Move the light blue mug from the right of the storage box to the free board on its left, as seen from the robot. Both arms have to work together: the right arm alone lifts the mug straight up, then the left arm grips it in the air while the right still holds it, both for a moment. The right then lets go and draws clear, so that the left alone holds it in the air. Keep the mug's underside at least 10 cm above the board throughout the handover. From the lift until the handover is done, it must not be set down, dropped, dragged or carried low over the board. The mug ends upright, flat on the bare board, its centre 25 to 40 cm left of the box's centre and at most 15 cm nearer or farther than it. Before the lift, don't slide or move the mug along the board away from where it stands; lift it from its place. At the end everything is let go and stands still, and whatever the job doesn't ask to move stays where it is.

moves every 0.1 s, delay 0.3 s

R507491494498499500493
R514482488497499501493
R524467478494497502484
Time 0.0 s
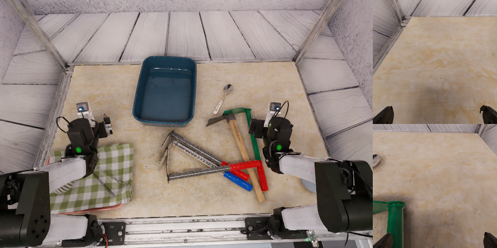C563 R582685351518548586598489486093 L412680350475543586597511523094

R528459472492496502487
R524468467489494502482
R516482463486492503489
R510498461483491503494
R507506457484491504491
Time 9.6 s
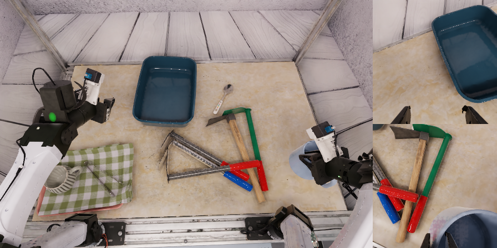C563 R586647299474580554590501543015 L437643349521558579593514465059

R465479523512487499490 L528489493495516500492
R464478524512487500490 L529490492495516500492
R464477525513487500490 L529490493495516500500
R463477526512487502490 L529491493495516500500
R461476528513487502490 L529492493495517500500
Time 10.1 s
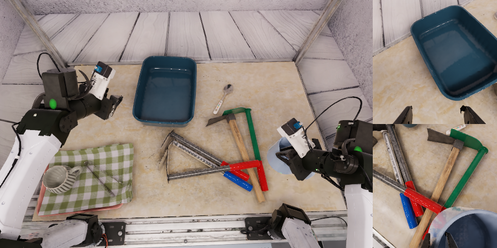C563 R569648301462581545578502563015 L446638348533562571585512449053

R461474528513487503490 L528494493495516500500
R459472529514486504490 L529495492495516500494
R457468530515486505490 L530495491495517500494
R457465530516486506490 L529495492495516499500
R454462531517485507490 L529495492495516499500
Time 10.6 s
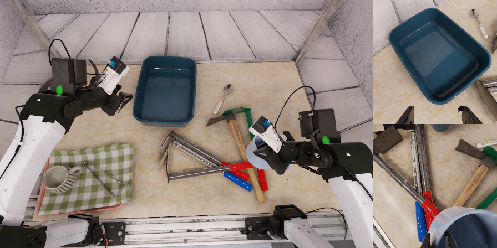C563 R553650304454583531561504579015 L457635347545567559574510433049

R452462531517484508490 L529496491495516499500
R453463530516484508490 L528496491495516499500
R451463529515483509490 L529495490495516499493
R449462528515482510490 L529495490495517499493
R448462526515481511490 L529496490495516499500
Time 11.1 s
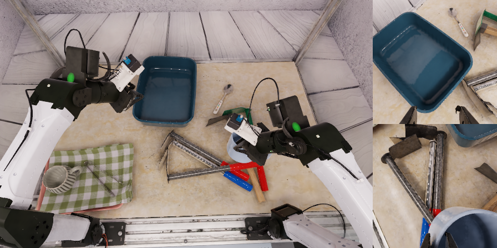C563 R539651308449583522545504589015 L466634347553570548562507422046

R446462525514480512490 L529496490494516499500
R444462523513479512490 L528497489494516500500
R445462521513479513490 L527497489494516499500
R446462519512480513490 L525498488494515499494
R451463516511481513490 L522499487494514499494
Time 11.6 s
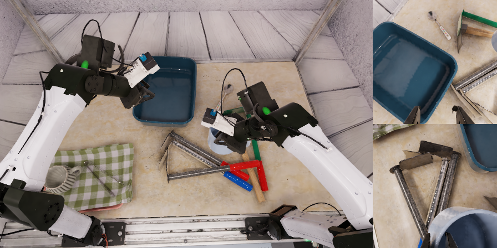C563 R524651314447584512527504596015 L476633346559572536548504412040

R455463514510483513490 L520498488494513499500
R461464511509484513490 L517498488494511499500
R468466507508487513490 L514499489495509499500
R471466506508488513490 L512500489495508499500
R473466505508489512490 L511500490495507499500
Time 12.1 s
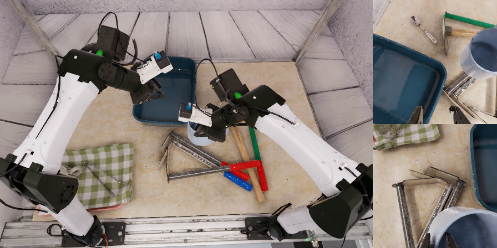C563 R509650319444583503508502600015 L484632346563574524534501406034

R474465505507490512490 L510499492496506498500
R474466505507490513490 L509500492496506498500
R475467505507491513490 L509499492496506498500
R476467504507491513490 L510499493496506498500
R477467504507492512490 L510499493496505498500
